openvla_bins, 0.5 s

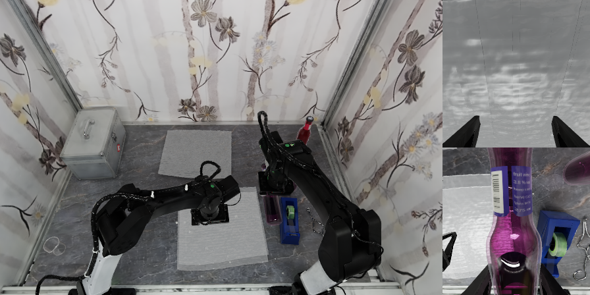R 162 149 826, -2 56 83, 100 0 2, 49. L -39 263 907, -1 58 82, 100 -7 6, 79. Camera 891, 1 -63 -78

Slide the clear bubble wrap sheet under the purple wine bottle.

128 128 128 128 128 128 82 93 107 144 128 132 134 216
